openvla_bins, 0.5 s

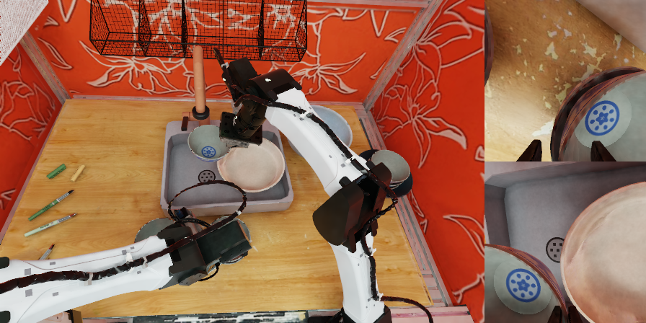R -32 -48 683, -36 35 86, 93 16 33, 6. L -73 218 634, 5 24 97, 82 -56 9, 38. Camera 717, 7 -56 -83

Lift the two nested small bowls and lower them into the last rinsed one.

128 128 128 128 128 128 0 128 129 130 128 128 128 106
